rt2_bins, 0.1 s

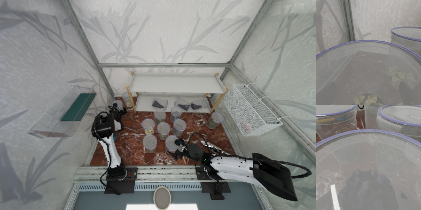R 158 -43 74, 47 77 -43, 85 -52 0, 94. L 517 436 88, 96 26 -11, 26 -97 0, 94. Camera -53 61 802, 64 0 -77, -1 -100 0

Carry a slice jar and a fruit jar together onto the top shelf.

0 128 128 128 127 128 128 0 128 128 128 128 128 128 0
